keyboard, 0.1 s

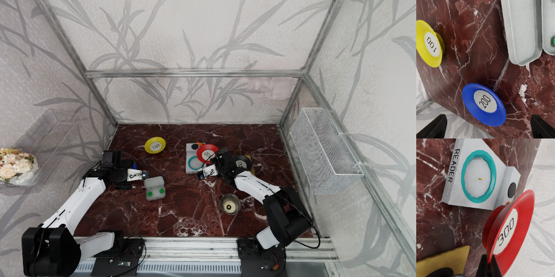R 23 788 476, -34 65 67, -30 -76 58, 3. L -385 782 407, 1 87 49, -1 49 -87, 89. Camera 905, -1 78 63, 100 1 0

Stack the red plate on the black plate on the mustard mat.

R> d14 s2 e1 x3
